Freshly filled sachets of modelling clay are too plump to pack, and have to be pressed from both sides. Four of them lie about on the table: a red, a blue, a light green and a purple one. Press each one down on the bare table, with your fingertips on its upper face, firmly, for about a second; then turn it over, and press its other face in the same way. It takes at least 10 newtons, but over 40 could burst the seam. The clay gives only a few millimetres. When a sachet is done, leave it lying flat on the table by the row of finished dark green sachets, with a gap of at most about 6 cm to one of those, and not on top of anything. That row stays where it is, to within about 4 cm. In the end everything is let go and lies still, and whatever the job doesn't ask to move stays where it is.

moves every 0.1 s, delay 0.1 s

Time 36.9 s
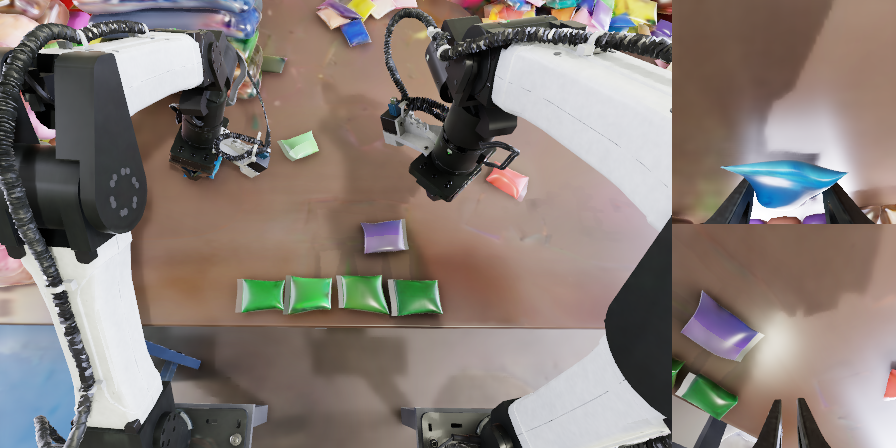C565 R546618316500600498569501573011 L442638341467594499491495401048

R530499512497491499500 L506467510514492490500
R530500514497491500500 L505467515514494494500
R533502515498491500500 L503467521515496498500
R539503519498492500500 L502467524515498500500
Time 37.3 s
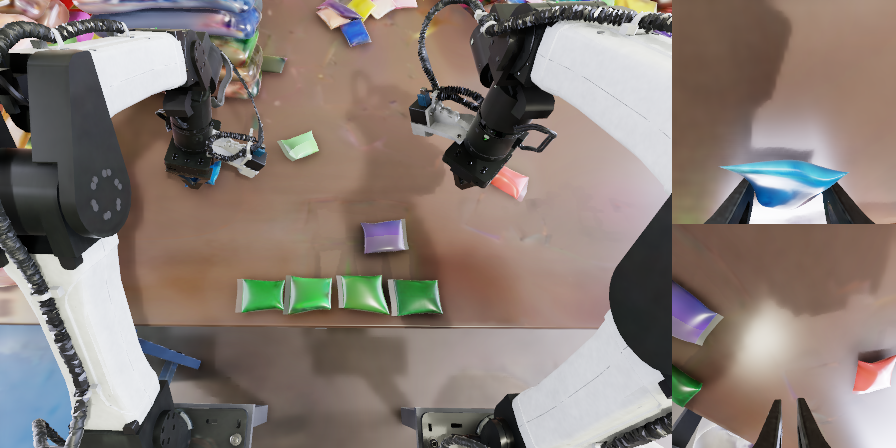C565 R557618321501600497565502576011 L443638338475597495497494400048

R531504515498493500500 L501467524515498501500
R530505515498492500500 L501467524515499501500
R529507515498491500500 L500468523515499501500
R530508516498492500500 L500473522513500501500
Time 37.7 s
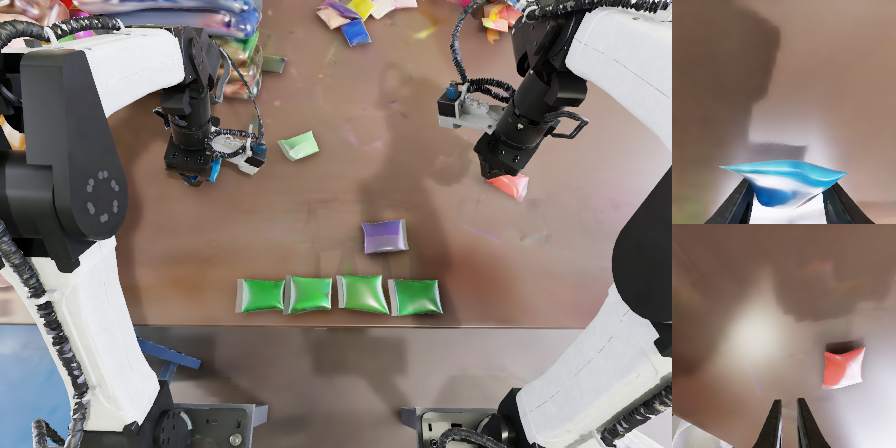C565 R567620327501600498561501579011 L443635339476597499498499400048

R528508512498494500500 L500482519510500501500
R522507510498494500500 L500493515506500501500
R517506508498494500500 L500499509503500501500
R515506508498494500500 L500502505
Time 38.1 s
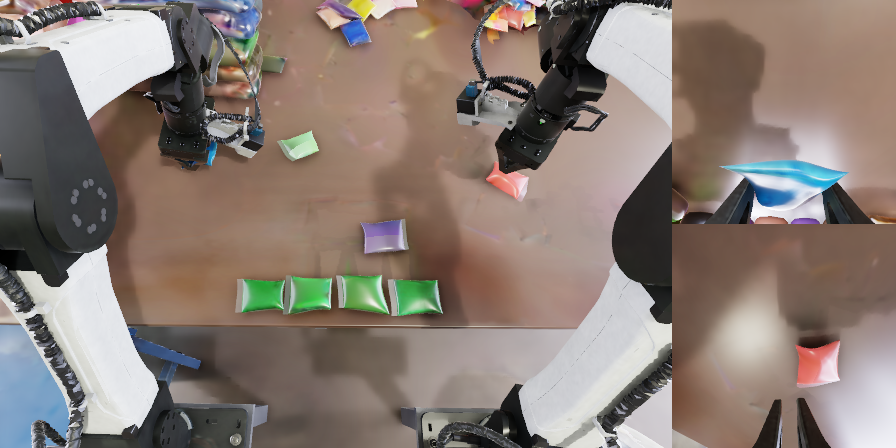C565 R575623330501600498558501581011 L443629343476597507499507400048

R514506506498495500500 L499503503
R512506505498496500500 L499503501
R511505504498496500500 L499503500
R511505505498497500500 L499504499
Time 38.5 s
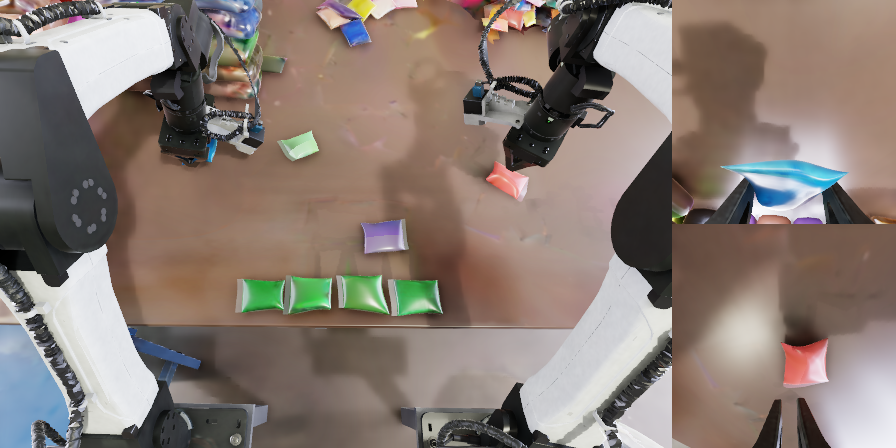C565 R578624332501600497556502583011 L443629344476597508499508400048

R511505505498497500500 L499504499
R511505504498497500500 L499504499
R508504502498498500500 L499504499
R505503501 L499504498
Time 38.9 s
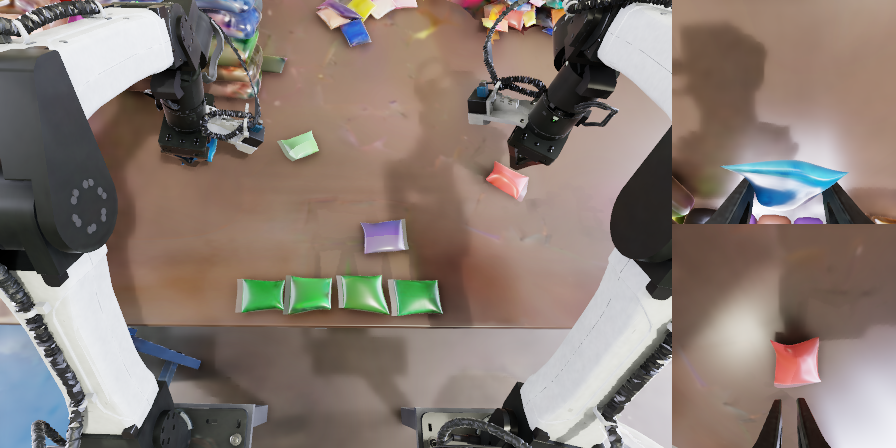C565 R581625333501600497555502584011 L443629344476597509499509400048

R504502501 L499504498
R503501501 L499504498
R503502501 L499504498
R503501501 L499502498
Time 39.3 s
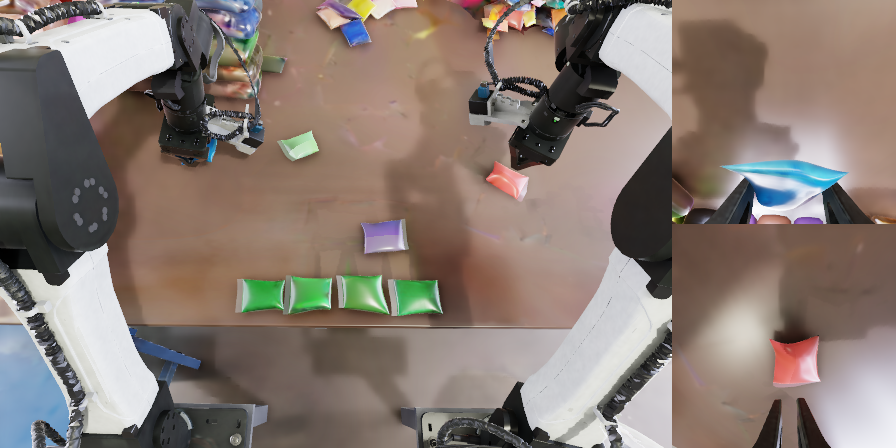C565 R581625333501600497554502584011 L443630344476597508499508400048

R503502500
R503502498
R502501498
hold
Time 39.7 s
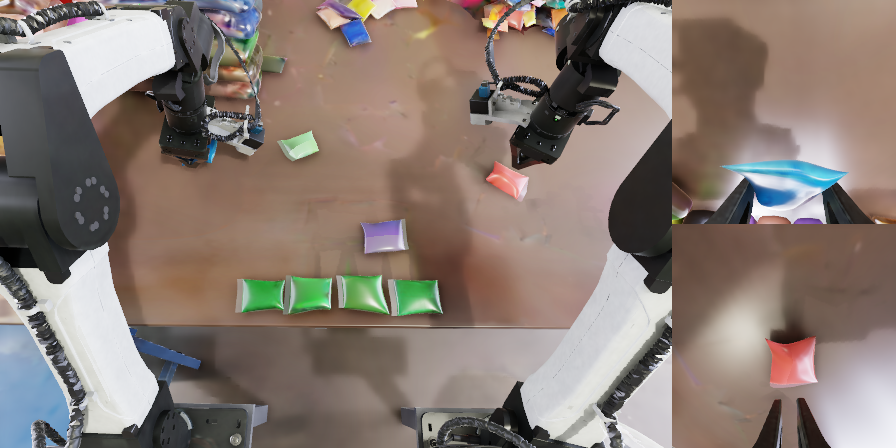C565 R582626333501600496554503584011 L443630344476597508499508400048

hold
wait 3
R504511501 L501495499503496494500
R508522502500501500500 L502490499506492488500
R508527502 L506486498509489481500
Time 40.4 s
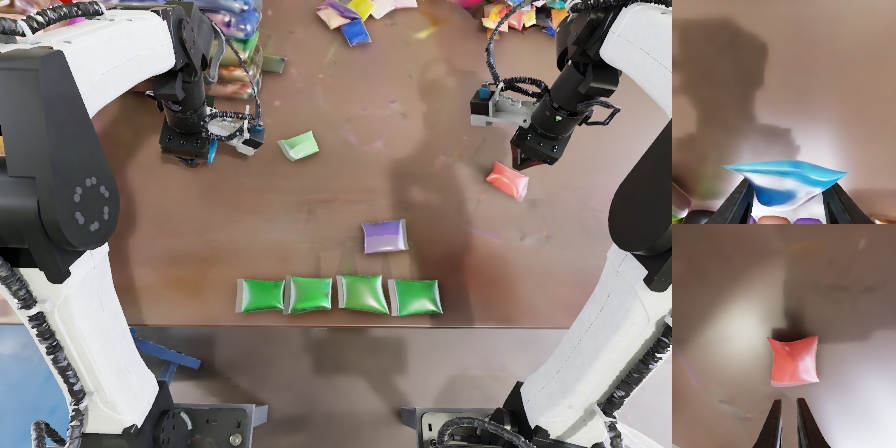C565 R582627333501600495554504584011 L443630344477597508500508400048

R505527503 L508481497511487477500
R502523504 L514476496514487475500
R500519506503500500500 L521473497516488473500
R500518505503500500500 L529474495516490472500
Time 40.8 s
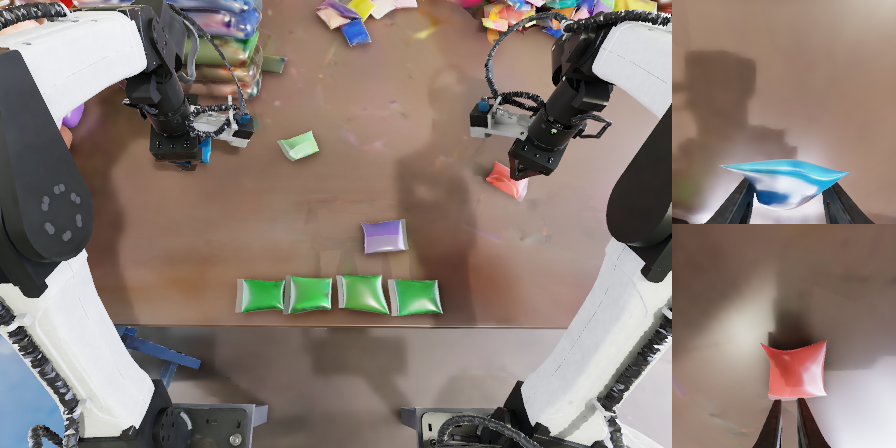C565 R584633332500600493555506584011 L443627341494599512516513402048

R500519503 L532475495516491471500
R500522500501500500500 L536477493516492470500
R499523499500500500500 L538477492516493469500
R499529495498500501500 L542477491516495469500
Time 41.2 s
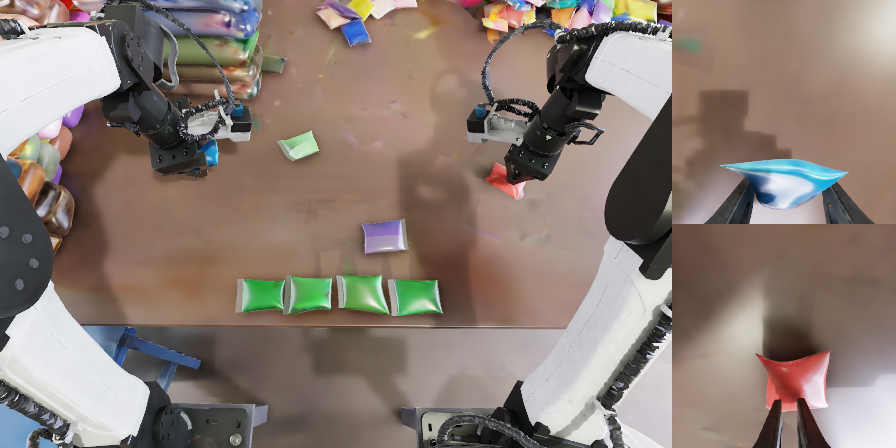C565 R584636332500600493555506584011 L450624335515597520529515405048

R498535492496500501500 L544476491517497468500
R497545488494500502500 L547476490516499468500
R495554483491500502500 L549477489516500467500
R495552482491500502500 L550477488515502467500
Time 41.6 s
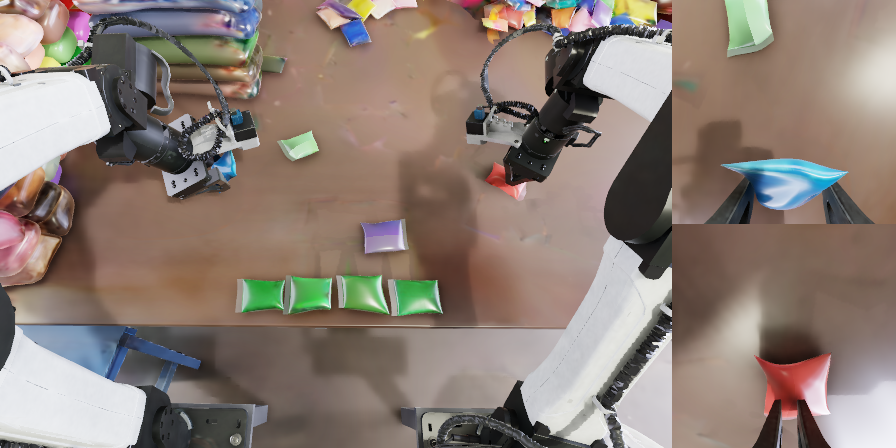C565 R584637332500600494555505584011 L461622327538588528537514408048

R495551482491500502500 L552478487515504467500
R495550483491500502500 L540477495513504474500
R495550483491500502500 L542477494513507474500
R495550483491500503500 L545478491513509472500
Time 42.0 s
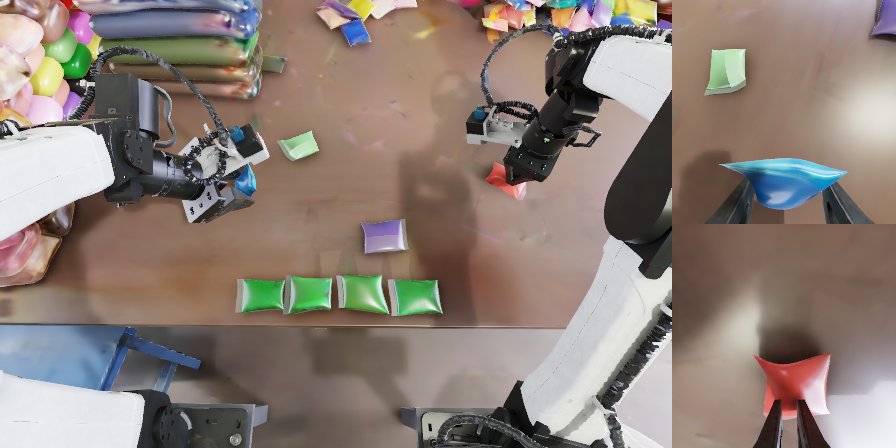C565 R584637333501600494555505584011 L470622322556576533541509409048

R495550483491500503500 L549480482512511470500
R494550483491500503500 L551479480512513468500
R494550482491500503500 L549476483512514468500
R494550482491500503500 L546475484512516468500
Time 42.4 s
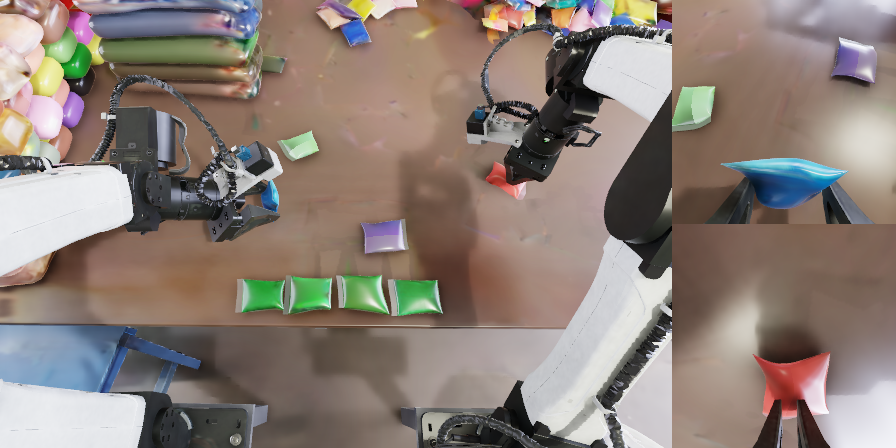C565 R584637333501600494555504584011 L481623315574560530536502407048

R494550482491500503500 L542478484511517468500
R494550482491500503500 L539485482508518469500
R495536488494500502500 L534489481506519470500
R496522493496500502500 L530487482506520470500
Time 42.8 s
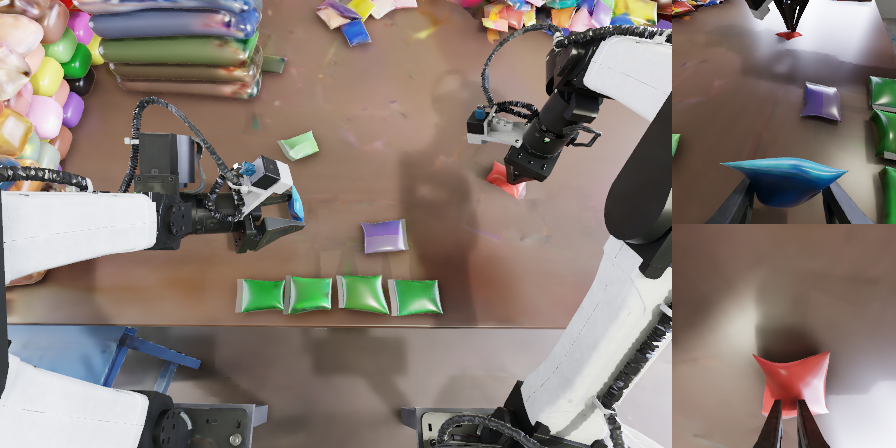C565 R584637333501600494555504584011 L491624311589539522525496403048

R496521493496500502500 L521482486507517476500
R497511496498500501500 L516483486507517478500
R497501499500500501500 L512483486507516479500
R498494501501500501500 L511487487505516479500
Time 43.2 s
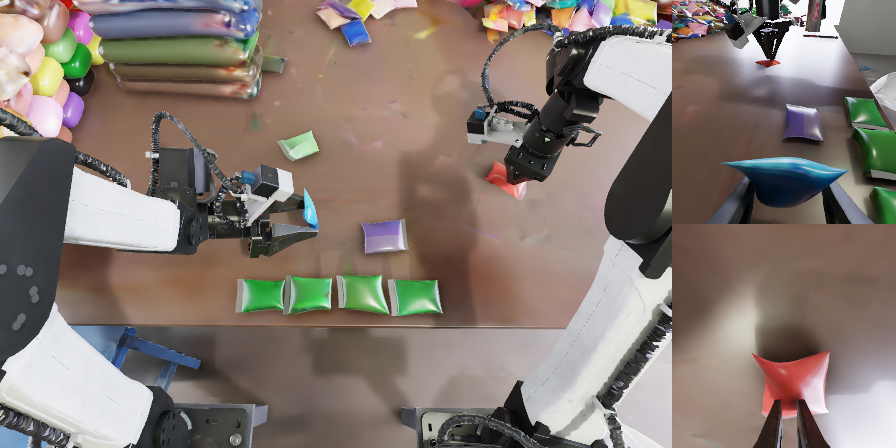C565 R584637333501600494555504584011 L495624310597522512514493401048

R498493502 L509486489505513483500
R498488501 L507489491507511488500
R498486501 L506492492508509491500
R497485500 L505498492506508493500
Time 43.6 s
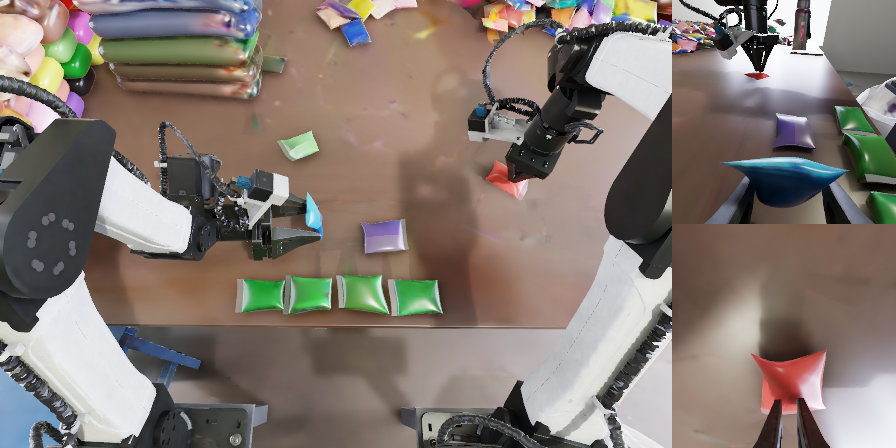C565 R584635333501600494555504584011 L496626309599513507508491401048

R497485500 L504500492506507494500
R497484499 L504498493507507494500
R497484499 L504497494508506494500
R497484500 L504497494509506494500
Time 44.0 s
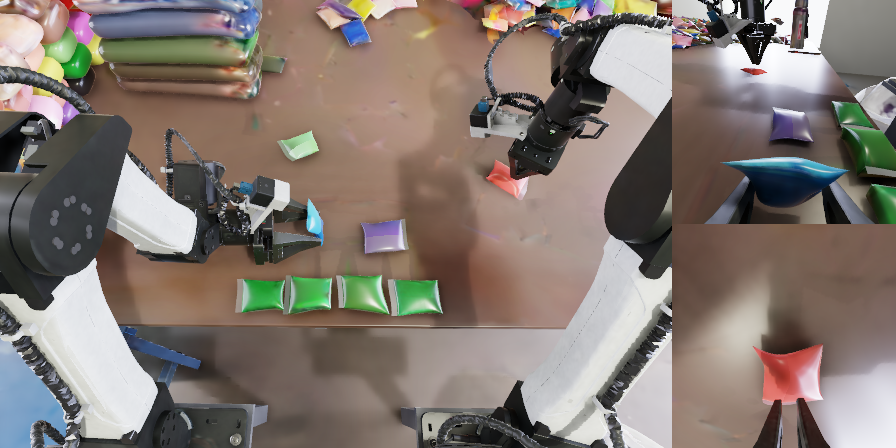C565 R584633333501600493555505584011 L496630308599513506507490401048

R498483501 L504497494508506494500
R498483501 L504495493507506494500
R497486501 L504493492506506494500
R497487500 L504490492505506494500
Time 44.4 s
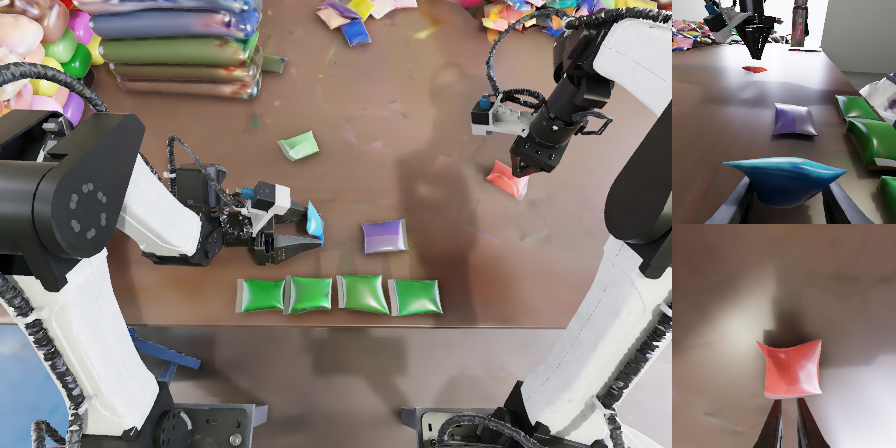C565 R584632333501600493555506584011 L496632309599512506507493401048

R498488501503500500500 L504489491504506495500
R498488502503500500500 L503490491504506495500
R498488502504500500500 L503490490503506495500
R498488502504500500500 L503491491503506495500
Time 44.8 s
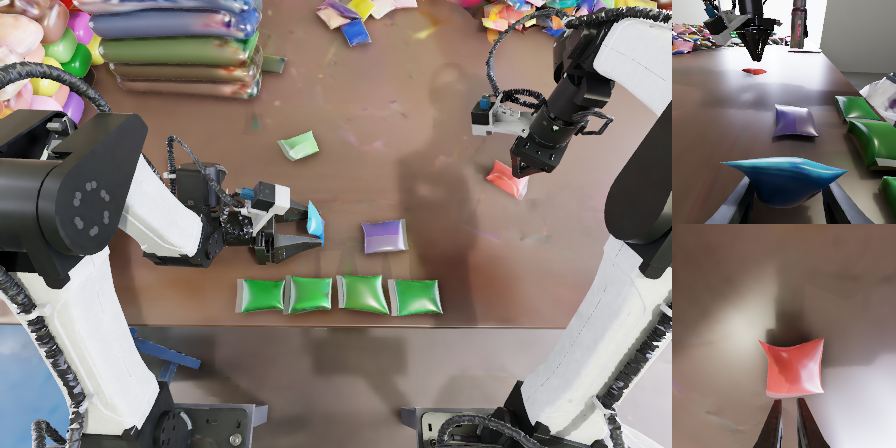C565 R584632333501600492555506584011 L497631309599511505506494400048

R498488502503500500500 L502493493503504497500
R498489502503500500500 L501495496503503498500
R498492501 L500497498
R498496500
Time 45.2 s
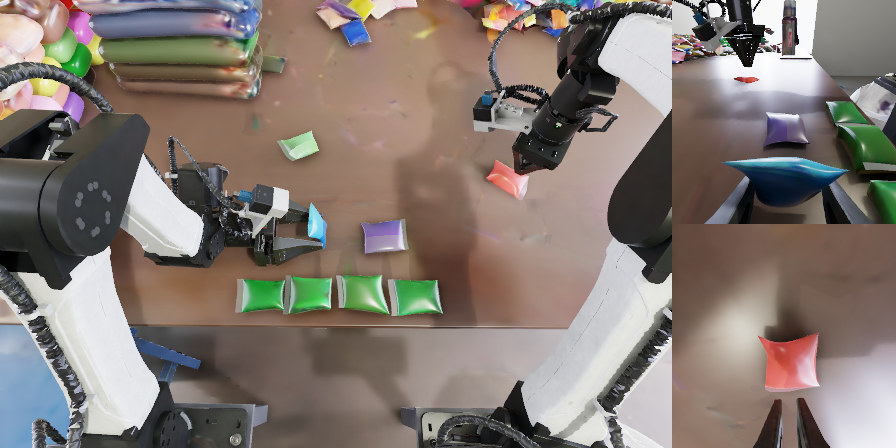C565 R585629334501600495555503584011 L497629307600507501501497400048

R498500499
R498502499 L500499502
R498502499 L500498502
R498502499 L500498503
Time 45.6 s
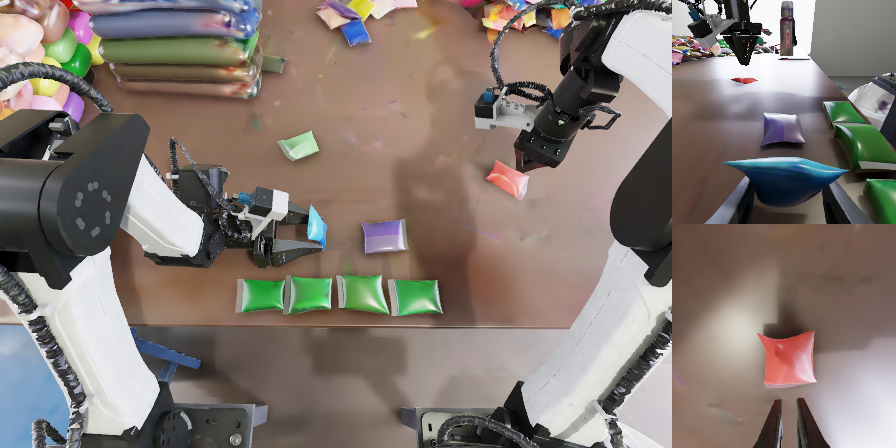C565 R585628334502600496555503584011 L497630306600507501501496400048

R499502499 L500498503
R499502499 L500498503
R499502499 L500499502
R499502499
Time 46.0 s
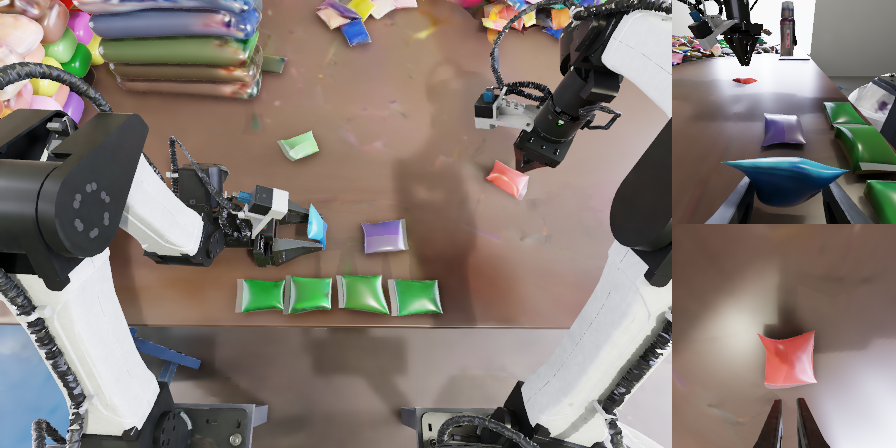C565 R584628334501600496555503584011 L497629307600507501501496400048

R499502499
R500502499
R500502499498500498540 L500500501500499500524
R499503499497500497540 L500500501500499500524
R500503500496501495539 L500500501500499500514
